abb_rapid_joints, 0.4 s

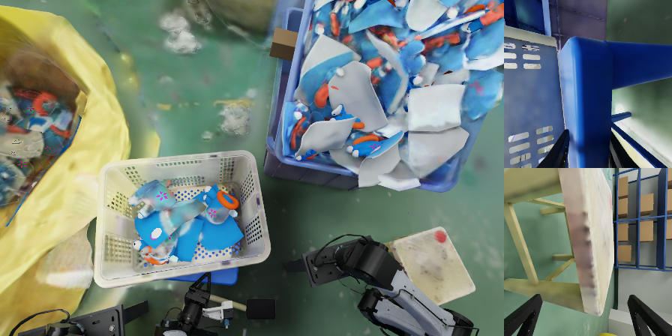R joints -142 194 73 83 -56 -112, -180 -651 304, 16 -93 -34, -12 -36 93, 94. L joints -111 169 44 64 -63 26, 44 35 391, 74 -53 -40, -38 15 -91, 40. Camera 52 -1 1304, 33 -20 -92, -25 -96 12
T_ROB_R: MoveAbsJ [-142.2,193.6,73.0,83.0,-56.1,-112.4], vmax, fine, tool0;
T_ROB_R: g_MoveTo 94.4;
T_ROB_L: MoveAbsJ [-111.4,169.1,43.6,64.0,-62.6,25.8], vmax, fine, tool0;
T_ROB_L: g_MoveTo 40.2;

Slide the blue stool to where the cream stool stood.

T_ROB_R: g_MoveTo 94.6;
T_ROB_L: MoveAbsJ [-111.7,168.0,43.2,64.6,-61.8,27.2], vmax, fine, tool0;
T_ROB_L: g_MoveTo 0.0;
